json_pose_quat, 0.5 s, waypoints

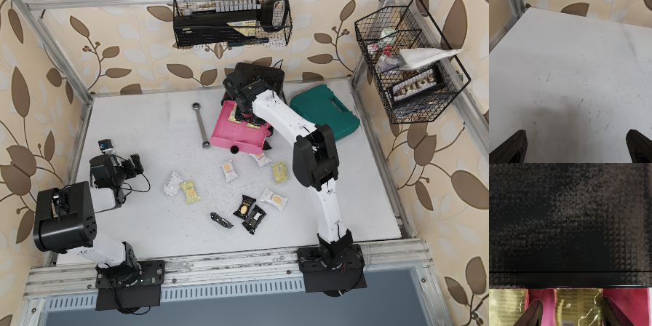R 458 -110 156, 46 -16 -87, -31 -95 1, 50. L 373 357 70, 85 6 -52, 14 -98 11, 90. Camera -193 -37 969, 50 -3 -87, -8 -100 -1
{"right": {"position": [0.458, -0.110, 0.156], "rotation": [0.046, 0.955, -0.153, 0.249], "gripper": 0.050}, "left": {"position": [0.373, 0.357, 0.070], "rotation": [0.012, 0.867, 0.088, 0.491], "gripper": 0.090}}

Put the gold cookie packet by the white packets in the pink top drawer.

{"right": {"position": [0.432, -0.111, 0.209], "rotation": [0.049, 0.956, -0.150, 0.249], "gripper": 0.049}}
